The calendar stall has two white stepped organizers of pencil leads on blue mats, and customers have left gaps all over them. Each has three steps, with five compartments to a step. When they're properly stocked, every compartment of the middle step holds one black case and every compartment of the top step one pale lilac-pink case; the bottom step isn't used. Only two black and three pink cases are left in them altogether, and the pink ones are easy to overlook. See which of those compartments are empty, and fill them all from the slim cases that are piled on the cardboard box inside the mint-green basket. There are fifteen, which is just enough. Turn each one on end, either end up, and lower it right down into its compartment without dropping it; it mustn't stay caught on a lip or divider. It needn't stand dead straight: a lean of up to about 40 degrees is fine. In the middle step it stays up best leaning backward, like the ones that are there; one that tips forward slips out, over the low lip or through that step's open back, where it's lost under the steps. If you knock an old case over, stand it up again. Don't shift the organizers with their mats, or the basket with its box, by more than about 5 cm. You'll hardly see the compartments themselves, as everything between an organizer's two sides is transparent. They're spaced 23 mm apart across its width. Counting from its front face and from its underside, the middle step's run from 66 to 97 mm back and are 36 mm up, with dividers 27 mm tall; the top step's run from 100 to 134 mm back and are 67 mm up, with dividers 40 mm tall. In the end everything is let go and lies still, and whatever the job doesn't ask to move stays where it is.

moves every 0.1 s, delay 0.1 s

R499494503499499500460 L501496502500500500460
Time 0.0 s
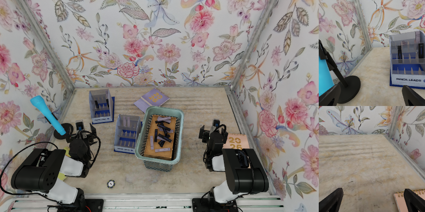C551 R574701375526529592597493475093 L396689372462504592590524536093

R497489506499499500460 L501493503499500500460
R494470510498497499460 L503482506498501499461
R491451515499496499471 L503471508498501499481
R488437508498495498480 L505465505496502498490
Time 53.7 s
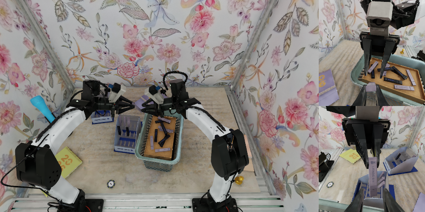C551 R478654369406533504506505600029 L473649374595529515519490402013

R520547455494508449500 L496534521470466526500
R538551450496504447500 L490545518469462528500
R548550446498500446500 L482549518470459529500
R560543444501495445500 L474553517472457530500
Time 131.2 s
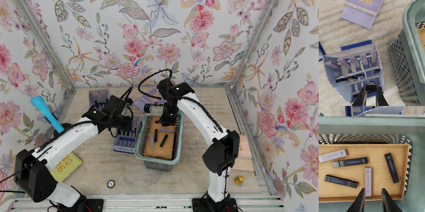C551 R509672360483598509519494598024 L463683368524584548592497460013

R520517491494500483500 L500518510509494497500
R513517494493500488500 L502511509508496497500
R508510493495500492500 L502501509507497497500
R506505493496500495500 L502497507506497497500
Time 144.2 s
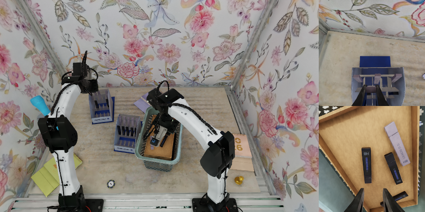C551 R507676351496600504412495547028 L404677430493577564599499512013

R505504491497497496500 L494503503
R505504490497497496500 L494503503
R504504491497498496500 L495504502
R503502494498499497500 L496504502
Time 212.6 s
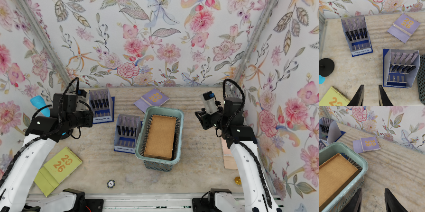C551 R544652365458551575587501549034 L424653362507572569599501489021

hold
hold
hold
hold
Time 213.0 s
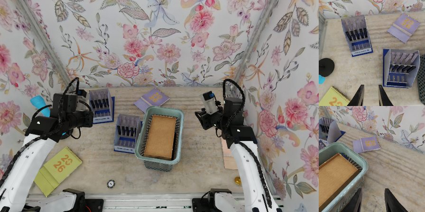C551 R544652365458551575587501549034 L424653362507572569599501489021

done
